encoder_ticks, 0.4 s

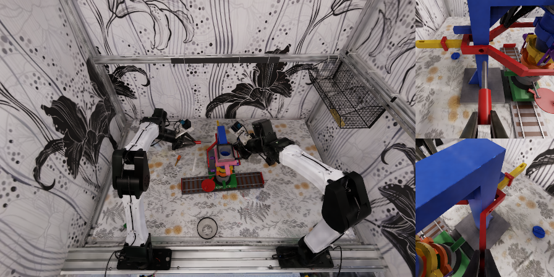R joints 25 96 74 -21 -18 -17, 403 -63 201, 50 57 -65, 75 -66 1, 7. L joints -3 122 104 -57 62 72, 439 127 187, 6 -87 -49, -100 -7 0, 14. Camera -129 58 897, 64 0 -77, -1 -100 -1
2334,3139,2892,1804,1844,1856,7,2018,3440,3237,1395,2748,2870,14

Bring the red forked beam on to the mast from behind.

2334,3139,2892,1804,1844,1856,0,1999,3428,3211,1475,2743,2807,0
